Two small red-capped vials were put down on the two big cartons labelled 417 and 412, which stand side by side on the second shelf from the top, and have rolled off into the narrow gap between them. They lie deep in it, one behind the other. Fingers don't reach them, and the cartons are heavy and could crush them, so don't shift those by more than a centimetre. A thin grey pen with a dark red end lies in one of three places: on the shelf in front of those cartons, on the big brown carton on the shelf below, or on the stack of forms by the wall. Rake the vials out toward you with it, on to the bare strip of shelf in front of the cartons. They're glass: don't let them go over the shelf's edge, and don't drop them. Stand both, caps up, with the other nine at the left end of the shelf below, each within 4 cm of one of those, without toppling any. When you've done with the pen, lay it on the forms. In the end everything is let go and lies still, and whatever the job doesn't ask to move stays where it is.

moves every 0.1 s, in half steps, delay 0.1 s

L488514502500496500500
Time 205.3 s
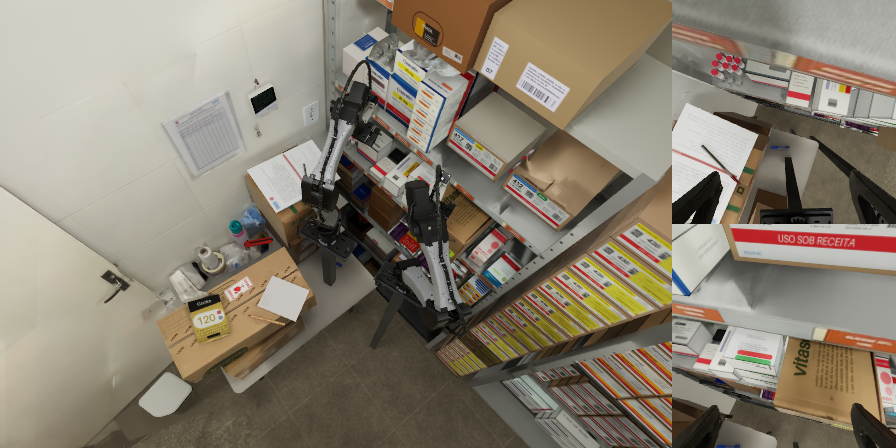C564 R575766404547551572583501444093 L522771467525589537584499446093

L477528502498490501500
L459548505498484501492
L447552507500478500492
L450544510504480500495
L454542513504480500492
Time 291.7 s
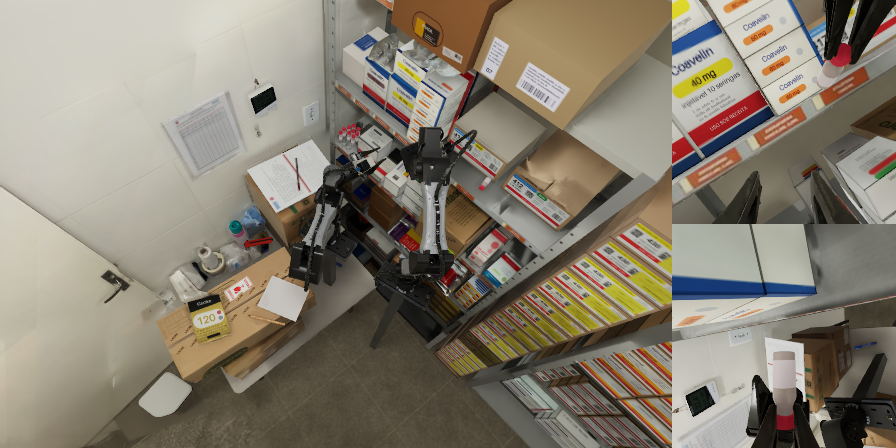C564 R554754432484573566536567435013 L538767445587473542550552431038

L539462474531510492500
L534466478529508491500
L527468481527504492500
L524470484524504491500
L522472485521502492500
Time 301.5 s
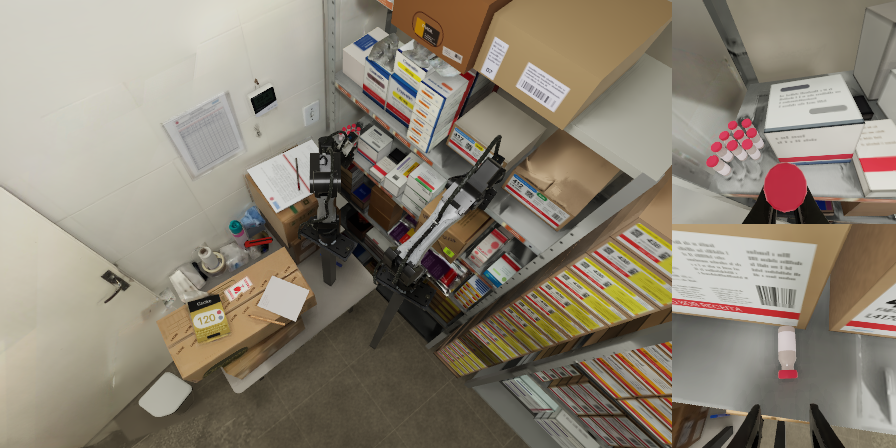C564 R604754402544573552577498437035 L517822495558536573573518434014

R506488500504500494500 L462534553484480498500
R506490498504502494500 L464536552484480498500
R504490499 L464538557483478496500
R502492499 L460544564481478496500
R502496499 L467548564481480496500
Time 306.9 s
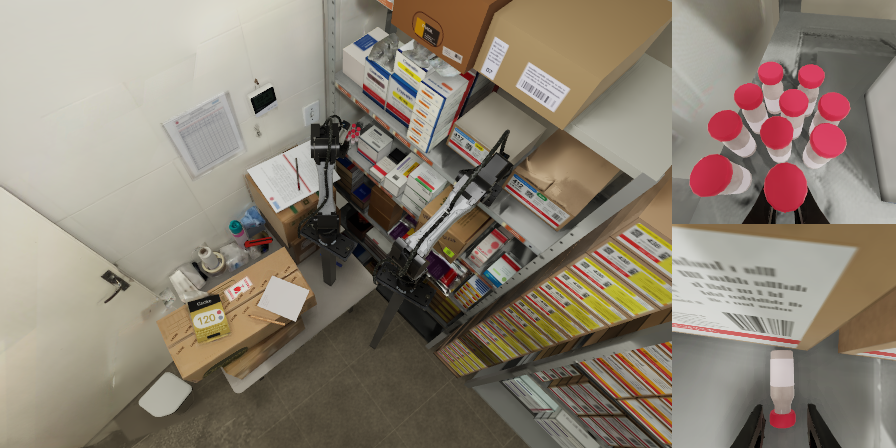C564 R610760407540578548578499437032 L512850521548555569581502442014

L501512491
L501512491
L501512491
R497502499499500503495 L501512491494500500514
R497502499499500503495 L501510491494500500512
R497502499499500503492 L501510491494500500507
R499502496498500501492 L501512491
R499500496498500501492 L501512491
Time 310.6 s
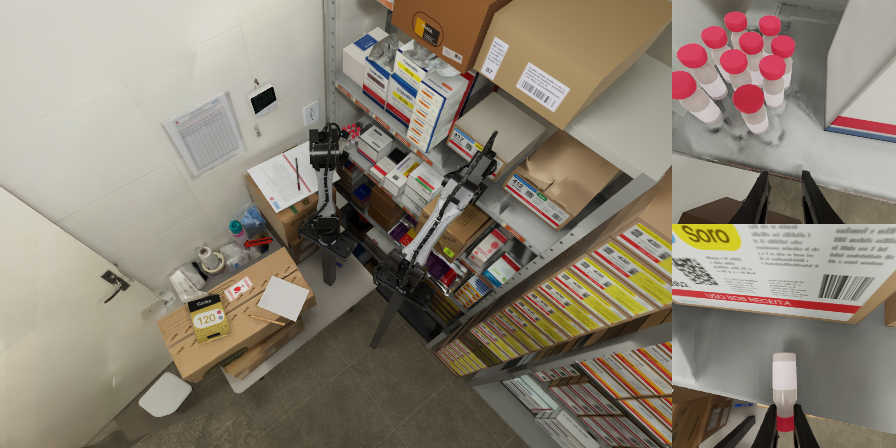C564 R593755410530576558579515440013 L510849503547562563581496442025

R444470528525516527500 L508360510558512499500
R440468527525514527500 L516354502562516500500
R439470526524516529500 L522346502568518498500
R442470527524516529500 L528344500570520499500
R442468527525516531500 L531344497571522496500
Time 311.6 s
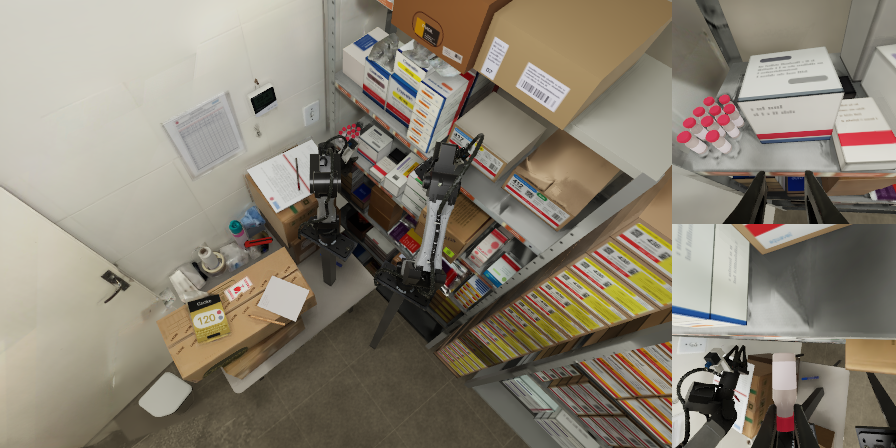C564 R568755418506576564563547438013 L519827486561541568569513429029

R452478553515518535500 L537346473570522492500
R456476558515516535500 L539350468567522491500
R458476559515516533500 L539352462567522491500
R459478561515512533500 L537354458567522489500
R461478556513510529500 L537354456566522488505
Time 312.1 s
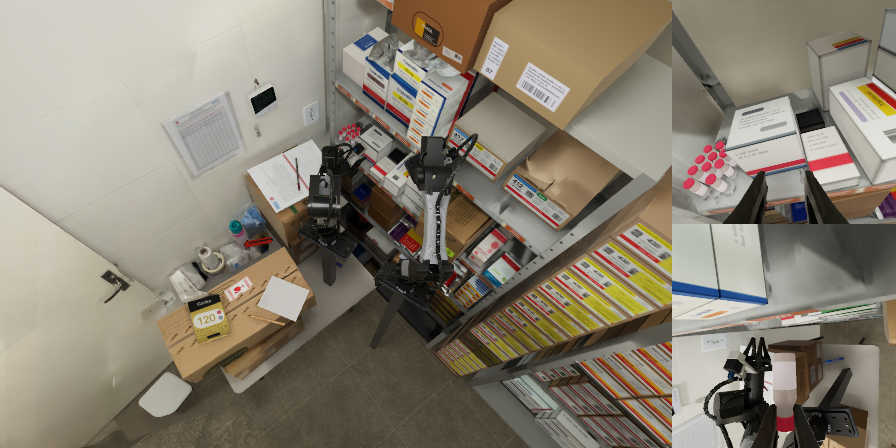C564 R559757424496578563548557433013 L526813476571525566560526425029

R469474548514508527500 L535356452563520486505
R474476544515506522500 L536358450563520486500
R480474538515504516500 L534358444563520485500
R486474531514502509500 L533362442560518483500
R490476525513502506500 L533364440557518482500
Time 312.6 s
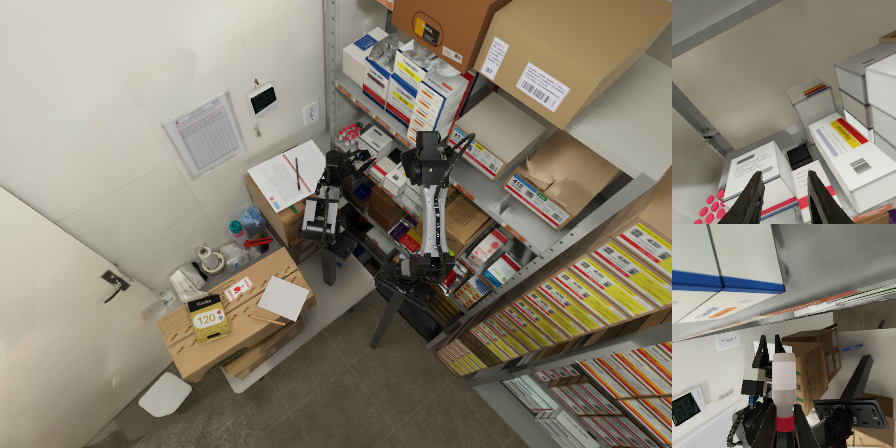C564 R554757429489577563537562431013 L535798465582507557550541424034

R492474523513500506500 L532364438559518480500
R493474522514500503500 L529366437556516478500
R493474522514500503500 L527368436555514477500
R495478519511500502500 L525364432556514474505
R497482514510500503500 L522362434558512471505
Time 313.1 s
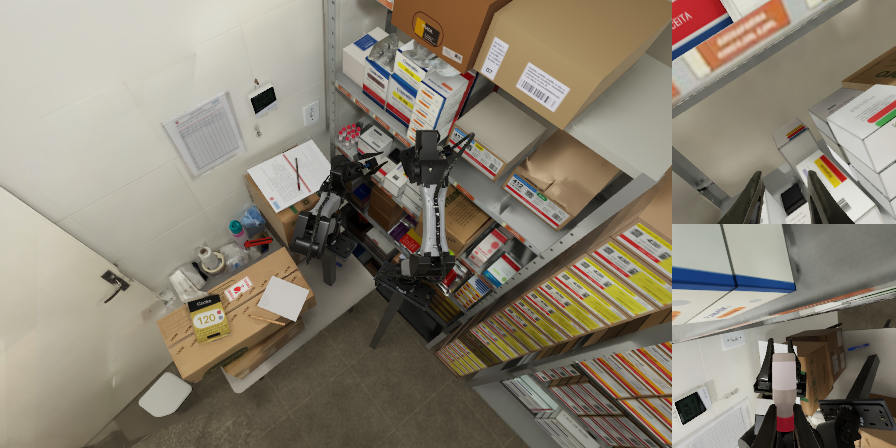C564 R554756431488574566536565433013 L544786453590493543540551424036

R499486509507500502500 L519360437557510470500
R499488503 L504374455549502471500
R502492499 L499372460549500471500
R501496497 L498368460550500468500
L498364456552502467500
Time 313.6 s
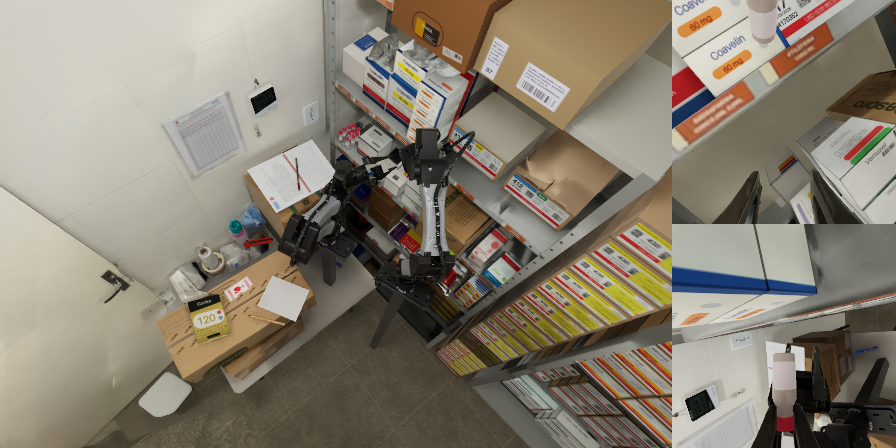C564 R553754432487572568536567435013 L550780445593485533535557426038

L496366456551500465500
L490370463549498466500
L483380472544496468500
L480380476541494467500
L479384474539496468500
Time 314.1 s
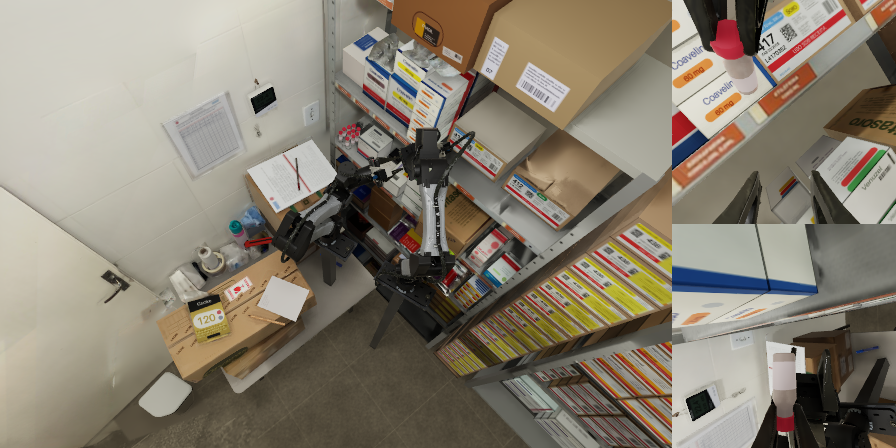C564 R553754432487572568536567435013 L553775441594480528535561429038

L482384470539498468500
L482384470541498467500
L482382470541498467500
L480386471539496468500
L475388475536496467500
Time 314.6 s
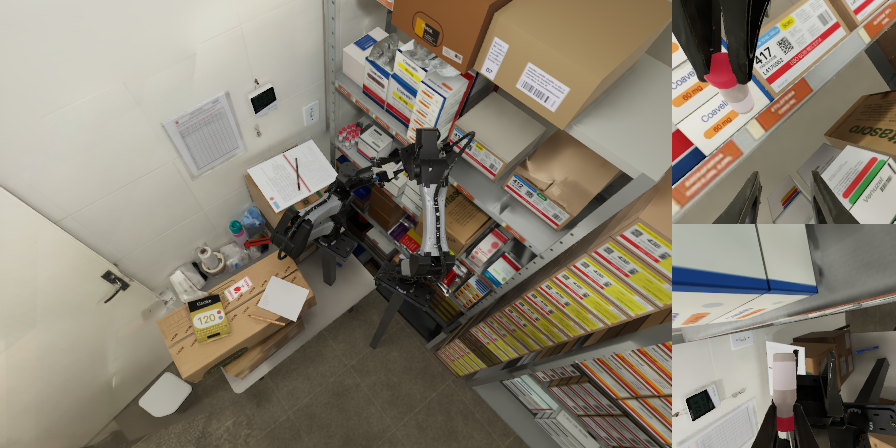C564 R553754432487572568536567435013 L555773438594478525533563430038

L472392478535494467500
L471394481533494468500
L471396481533494468500
L473398480533496468500
L473398480533496468500
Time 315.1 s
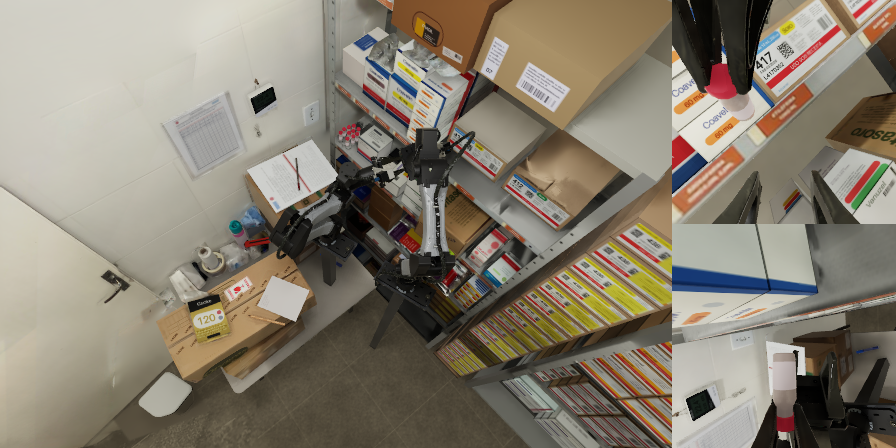C564 R553754432487572568536568435013 L555771438594475525535564432038

L473406480530496471500
L478426483524496478500
L484452487515498483500
L491472493509500490500
L495486498506500493500
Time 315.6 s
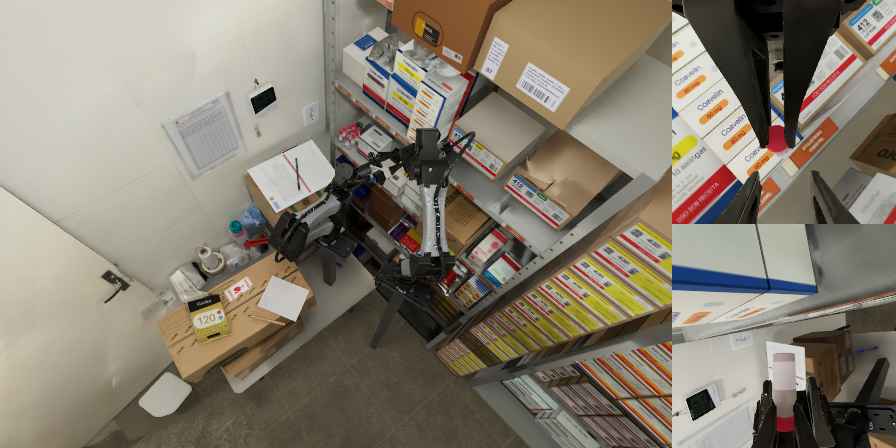C564 R553754432487572568536567435013 L552760435590462522543568440038

L499496498
hold
hold
L501506502
L501508502
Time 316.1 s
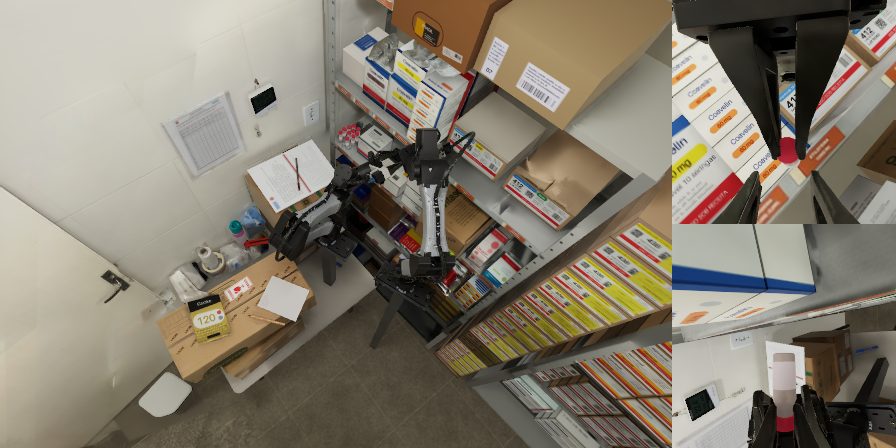C564 R553754432487572568536567435013 L552759435589459521545568442038

L501508502
L500508500
L502508499
L502508499
L500508500
L506506504497502503500
L512504504495504504500
L522502507494506507500
L526496505496506506500
L527486503497508503500
L517482500
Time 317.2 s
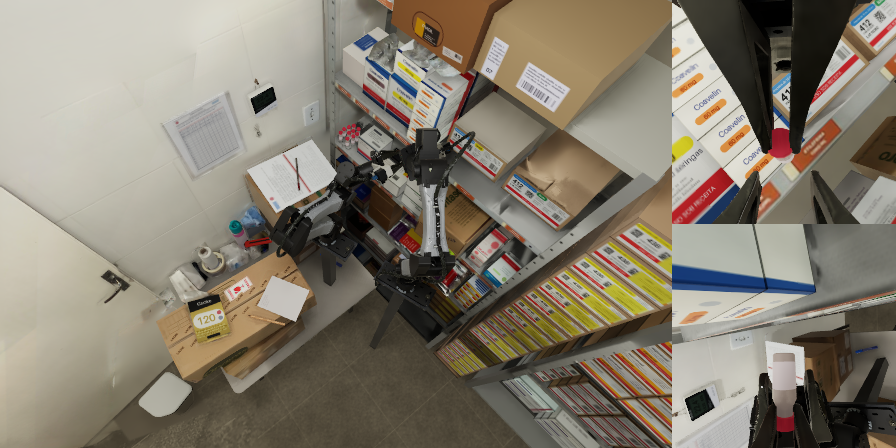C564 R553754432487572568536567435013 L555761437591464521541566437038

L515480499502504499495
L514478497502504499495
L518474495504506499494
L515476499
L511480502
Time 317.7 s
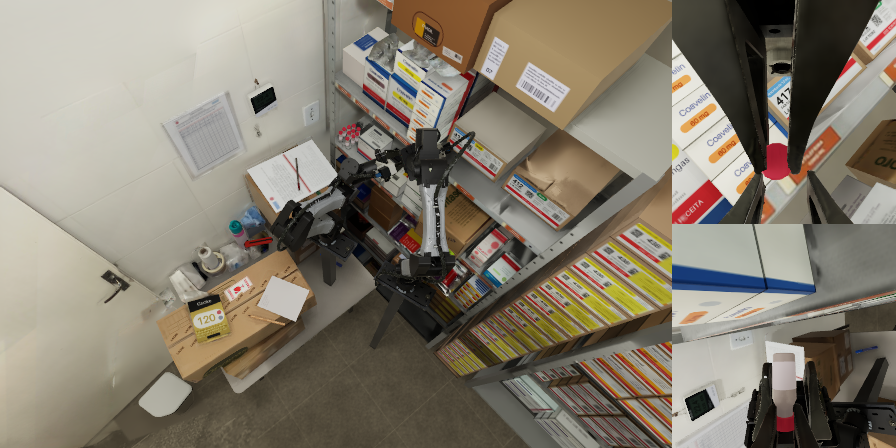C564 R553754432487572568536567435013 L558760437592466519538566435031

L510480498504504499500
L505476496
L504478494505502496500
L502478493505502496495
L502480495504502499495
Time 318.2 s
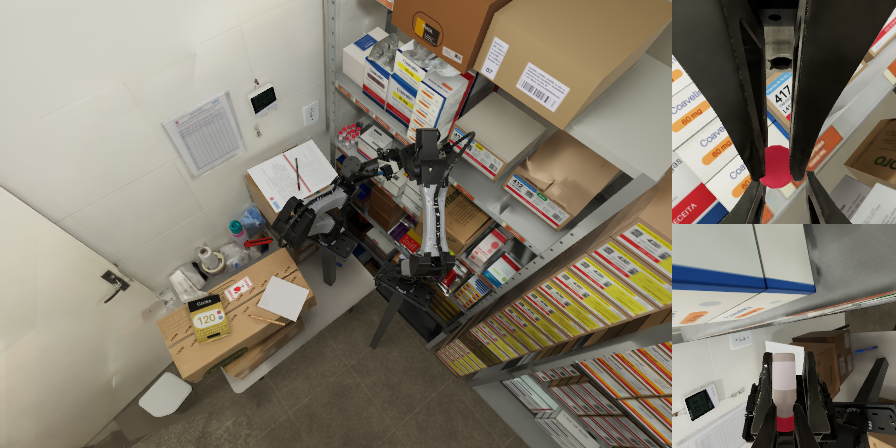C564 R553754432487572568536567435013 L559760438592466519537566435030

L500480496505502496492
L501482497504502499492
L501486497504502499492
L500486496504502499492
L501496497502500499492
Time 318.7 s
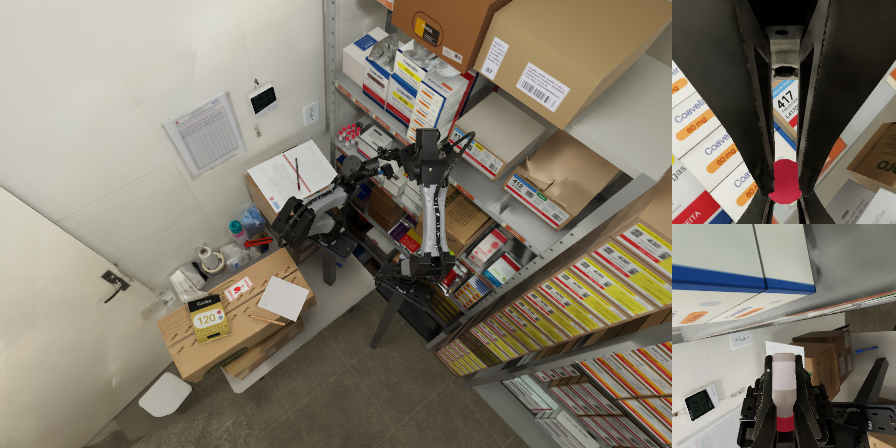C564 R553754432487572568536567435013 L559758438592465518538566435016

L501498497502500499493
L500498500502500499494
L500498500500500500495
L499498498502500499495
L499496498502500499506
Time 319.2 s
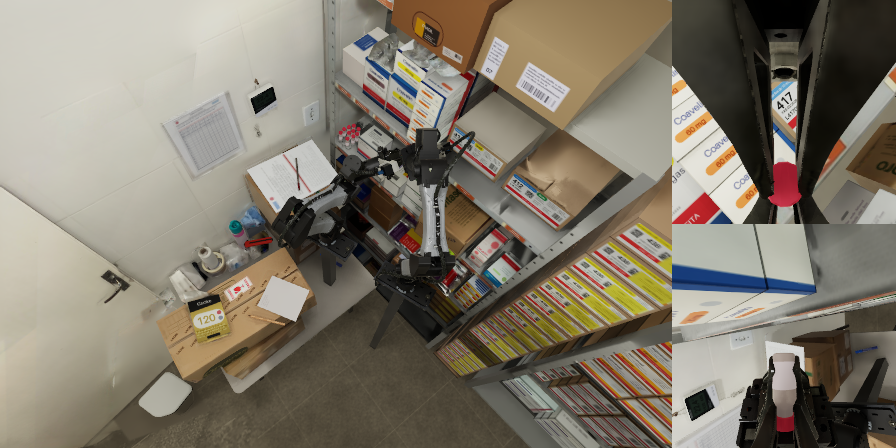C564 R553754432487572568536567435013 L559758437592465518537566435013

hold
hold
hold
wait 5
R500500500500500500514
R500500500500500500509
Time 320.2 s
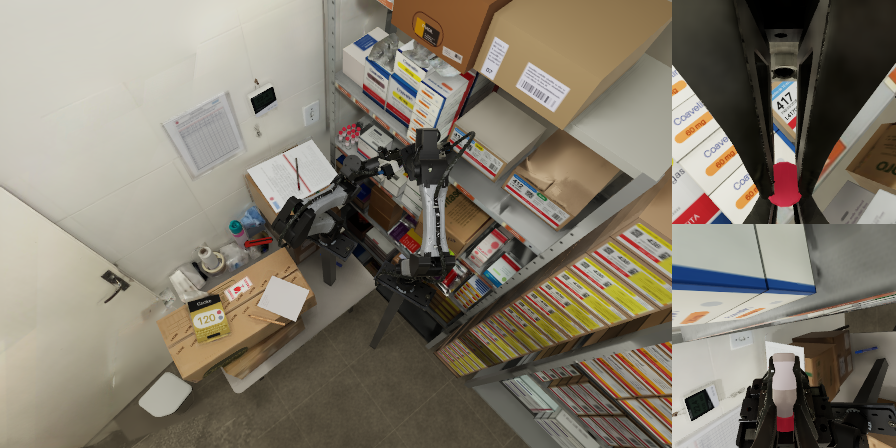C564 R553754432487572568536567435017 L559758437592465517537567435013

R500494494503500501516 L491504499499498498500
R502488489504502500510 L483512500499494498500
R506474472509502501512 L468526506497490499500
R511462457513502499507 L454540513494484502500
R518458442513502499512 L447558535485478506500
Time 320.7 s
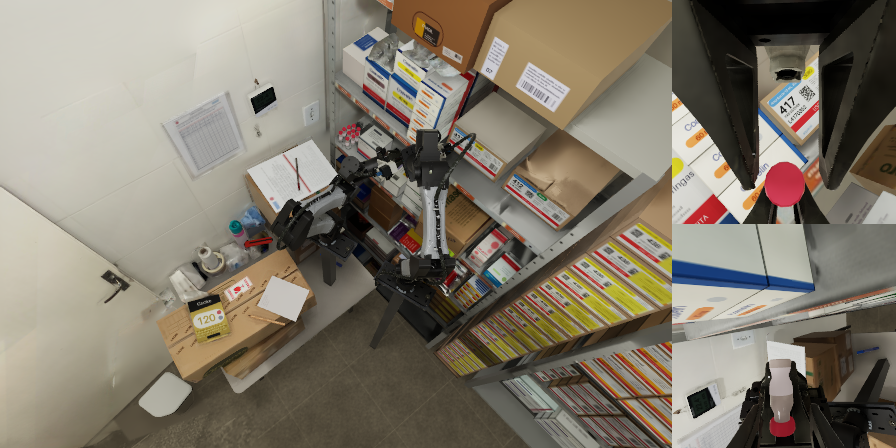C564 R554752429487570570535569437038 L556758437591463520541567439014

R524458433511502500509 L448568550476478511500
R517468449506498500500 L467566543475486512500
R512474453504496499509 L474576551467488515500
R511480455501494497509 L476584554461488515500
R511484457501494497505 L471584558461486515500
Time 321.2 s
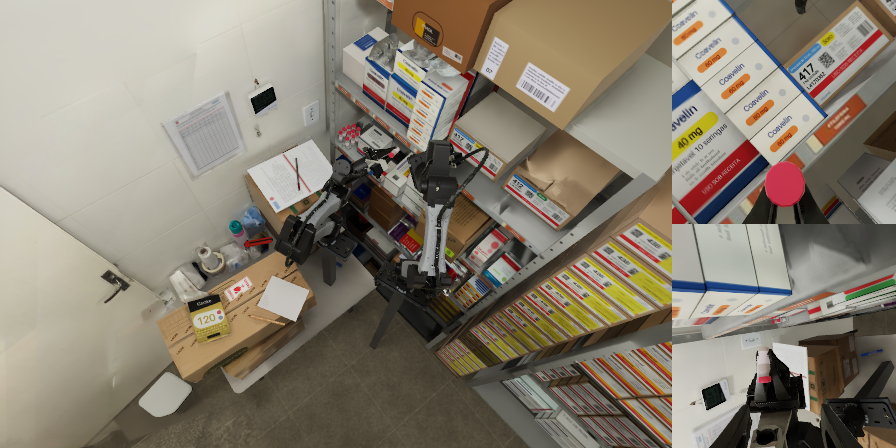C564 R559747419490567573532572439055 L547763445588468535547565441014

R508482460501494497505 L469590559458486514500
R503482464501492497505 L471596558456486513500
R500484472501492497500 L472594556457488512500
R497490482501492497500 L470594555457486510500
R496494489501492497500 L468594555457484510500
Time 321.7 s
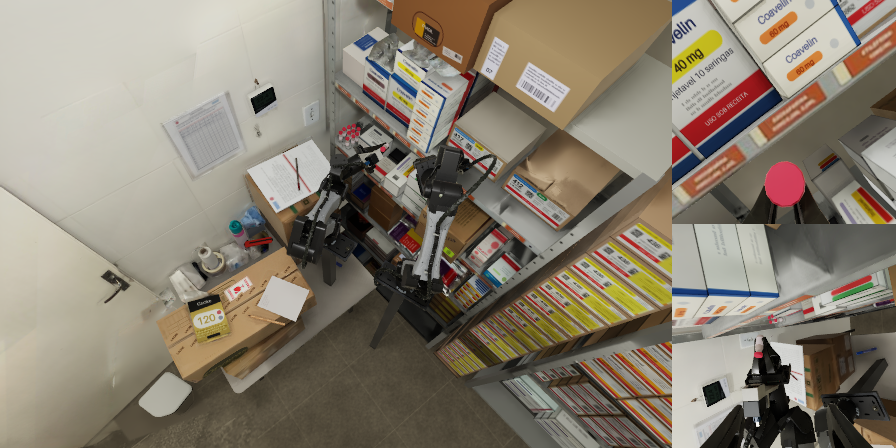C564 R561745413490567573532572438059 L541774458585482550551557435014

R495494493503494497500 L467588549461484509500
R497492497503496497500 L466590550460484507500
R497492497503496497500 L464590550462482506500
R499492498 L463584549464482505500
R499492498 L462582547465482505500
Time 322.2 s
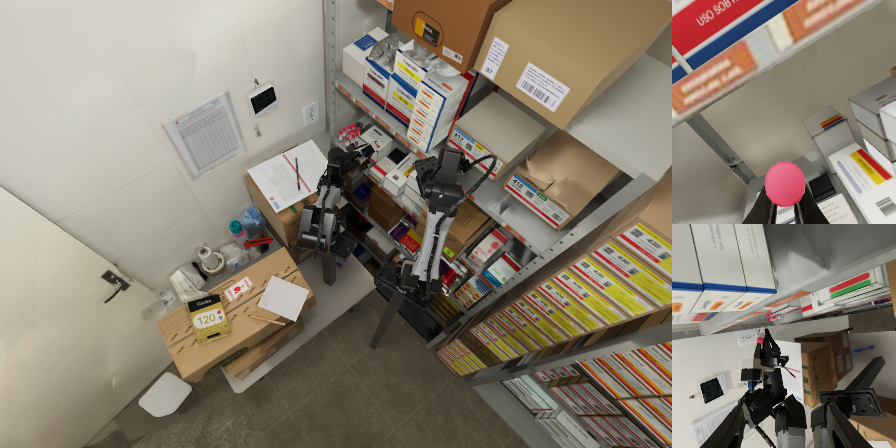C564 R561745412489568573534571439059 L535788470578500562556545430014

R498494501 L461580549465480505500
R498498501 L461570549469480503500
L462568551471480503500
L460566552473478502500
L460564552473478502500
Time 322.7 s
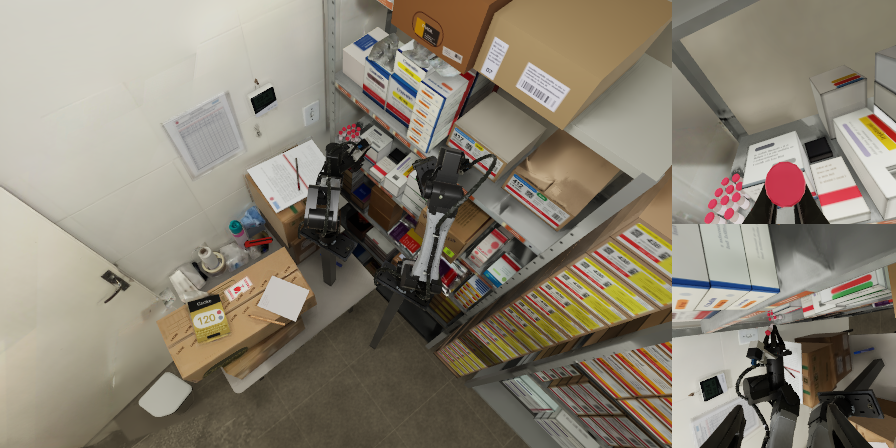C564 R561744412489567573535572440059 L529802479571516568562532428014

L458560553475476501500
L457558555477476500500
L457562555477476500500
L459566554476474499500
L459562554476474499500
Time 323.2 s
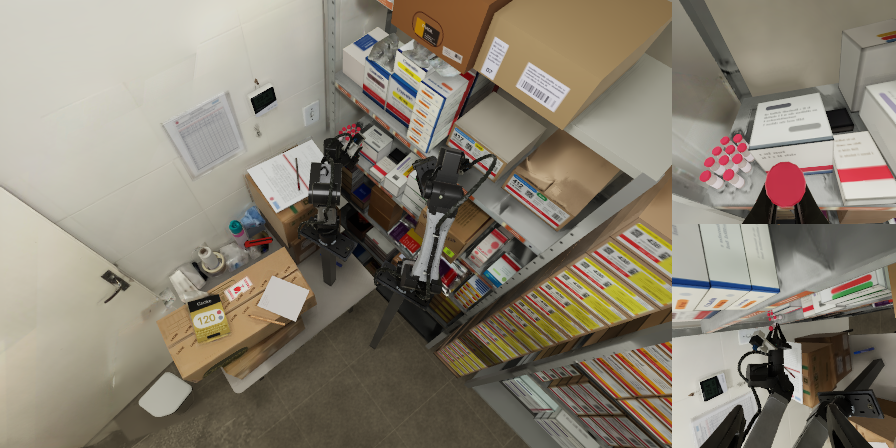C564 R561744412489567573535572440059 L522818490560534573571520432014

L459560554478474498500
L458560557478474498500
L461566556476474499500
L466562550478478498500
L474558544480482497500
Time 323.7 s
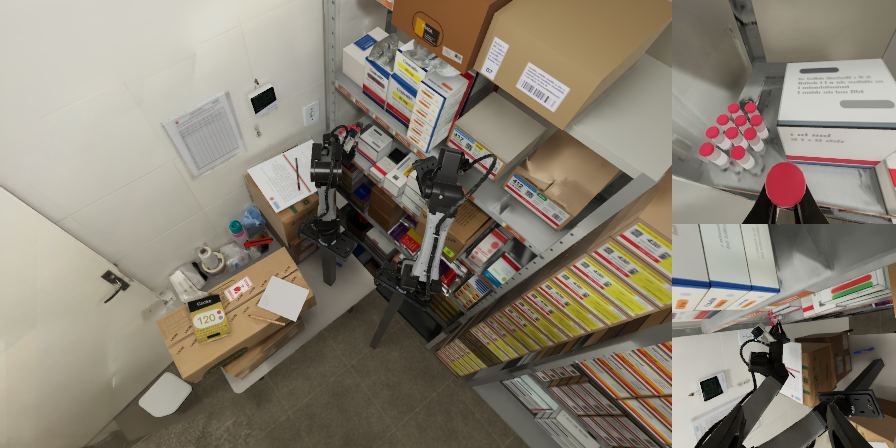C564 R561744412489567573535572440059 L517829501551544574578512439014

L480556538481486496500
L485554529481488496500
L489540515486490497500
L495534508489494498500
L500530506490496497500
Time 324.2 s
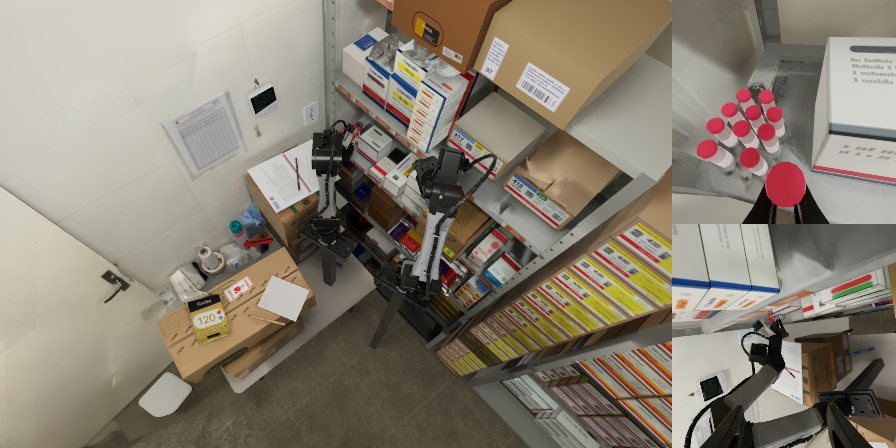C564 R561744412489567573535572440059 L515837509546550573582507443014

L504532509490498497500
L502532506490498497500
L505528502490500497500
L505526502490500497500
L505528502490500497500
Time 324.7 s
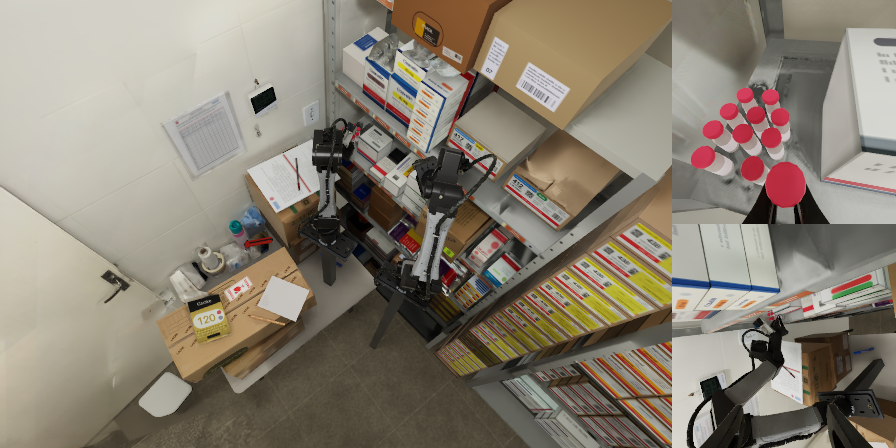C564 R561744412489567573535572440059 L516840513546551573582506443014

L506530500490500497500
L504528494490500497500
L503524490490500497500
L500518489492498497500
L500518489492498497500
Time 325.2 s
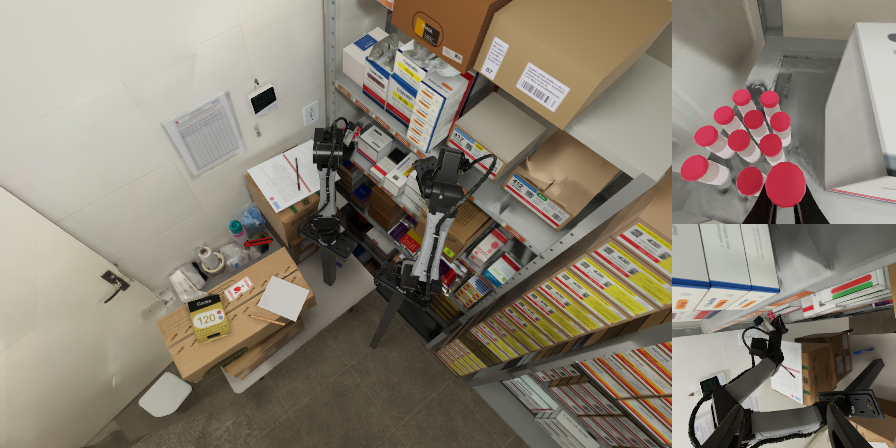C564 R561744412489567573535572440059 L517841514547552572582506443014

L500518489492498497500
L500518489493498498500
L500516489493500498500
L498514490
L499510492
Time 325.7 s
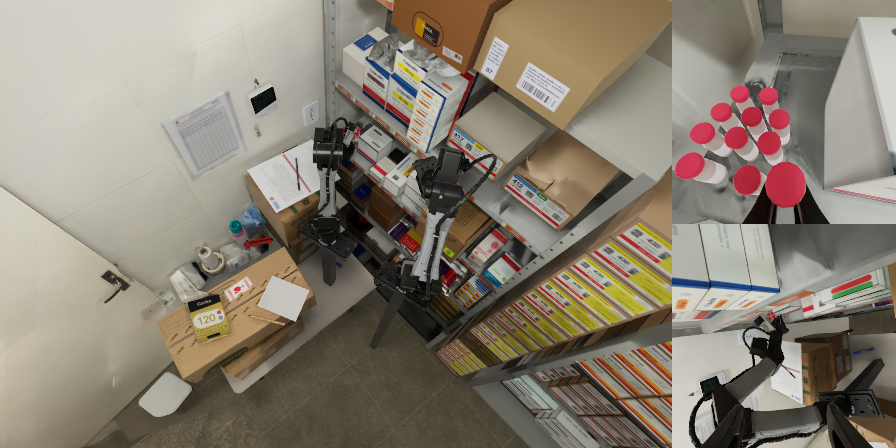C564 R561744412489567573535572440059 L517843514547552571582504443014

L499508492
L500506494
L500504494
L500504496
hold
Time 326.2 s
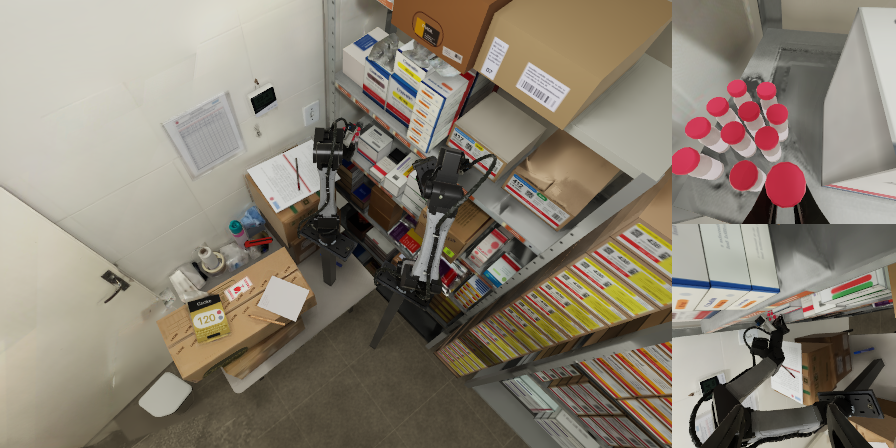C564 R561744412489567573535572440059 L517844513547554570582503443014

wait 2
L503504501
L503506503
L504512505498502501500
L506514510
L507506512
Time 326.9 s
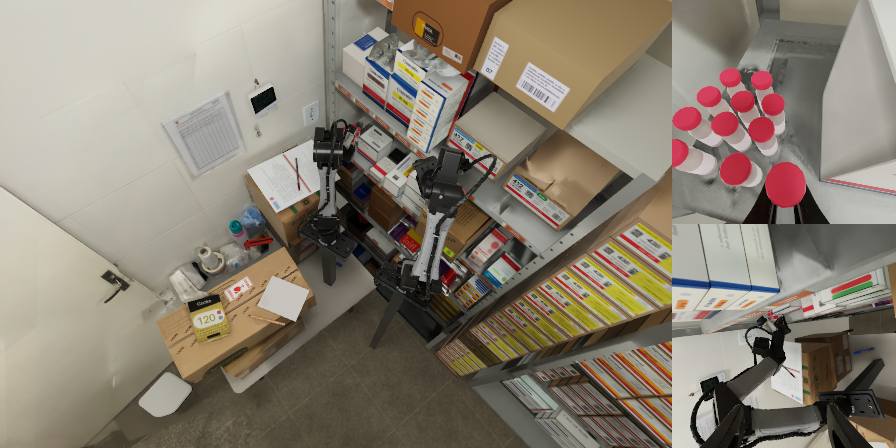C564 R561744412489567573535572440059 L517847512547556568582501443014

L508502514502502499500
L508494521
L506494521
L507498519504502499500
L506500517
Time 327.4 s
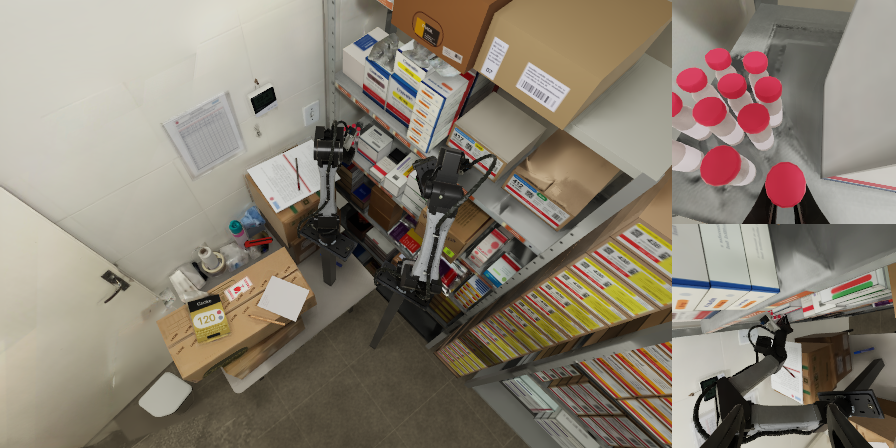C564 R561744412489567573535572440059 L517850512547557567582500442014

L504502516503500501500
L502504512
L501504508
L501504508
L500504506
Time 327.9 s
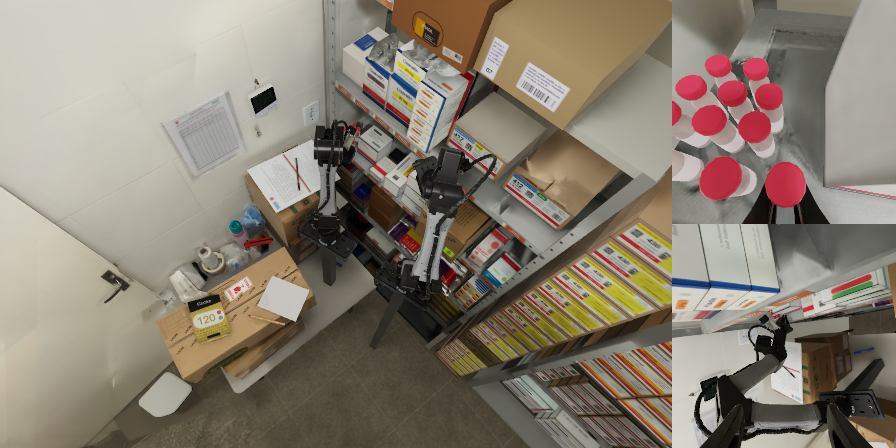C564 R561744412489567573535572440059 L518850513548556568581500442014

L502504506
L500504506
L500504506
L499504503
L496504501
L496504500
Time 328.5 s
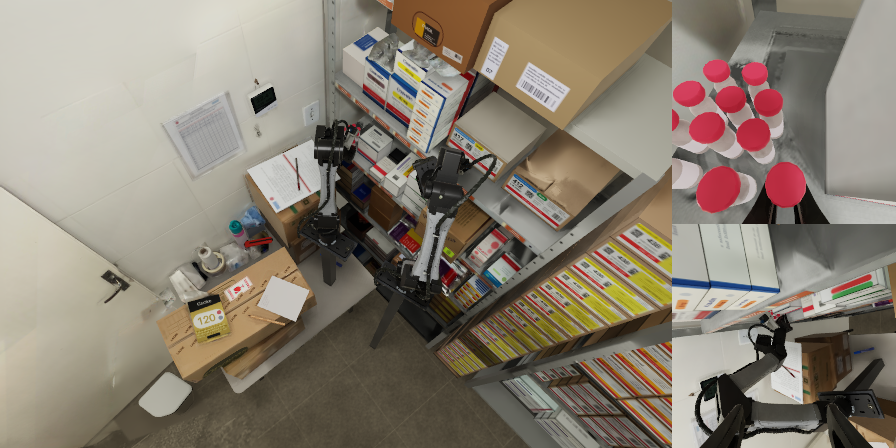C564 R561744412489567573535572440059 L519850514548555568581501441014

L497504499
L497504499
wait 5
L499504498496500500514
L499502498497500499512
L499502498497500499507
L500502496
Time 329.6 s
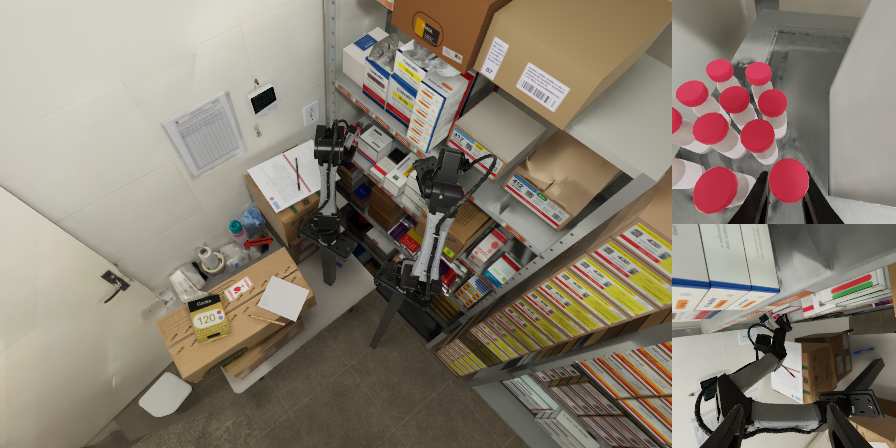C564 R561744412489567573535572440059 L518850515547556568581501442025

L500502496
L500502496
L499498492
L496494491
L494486483500498500500
L489478476
L481466469504496499500
L475452469508494499500
L470436471513492499508
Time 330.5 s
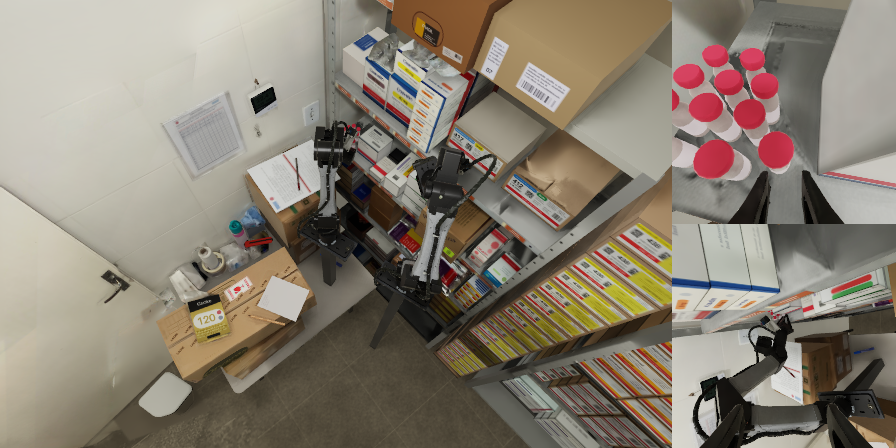C564 R561744412489567573535572440059 L516850509546559566582499443025

L469420475519492499508
L468408484525492499516
L470406488528492500512
L476418492528494500512
L481428496525496499507
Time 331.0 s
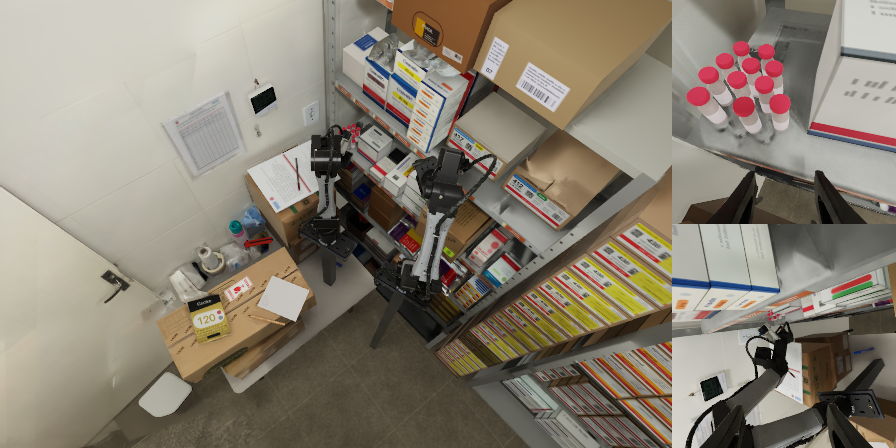C564 R561744412489567573535572440059 L511841501542556571585501448046

L487442505522498500500
L492448514521500498500
L496452517519500499500
L498454516519500499500
L499454515519500499500
